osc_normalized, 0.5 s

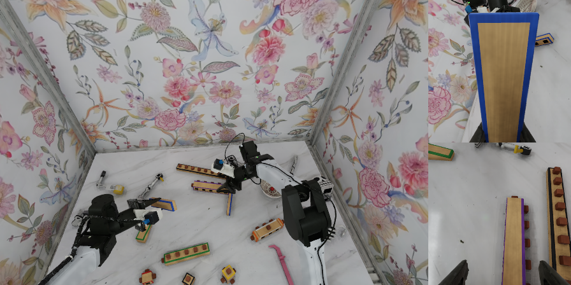R 460 -65 89, 13 76 -64, 99 -16 1, 68. L 333 155 171, 58 -75 -33, -66 -20 -73, 31. Camera -60 -28 866, 70 -3 -72, -6 -100 -2

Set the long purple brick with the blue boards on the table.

[0.087, 0.008, -0.085, -0.048, -0.002, -0.032, -0.47, 0.000, 0.000, -0.002, 0.001, 0.005, 0.000, 1.00]
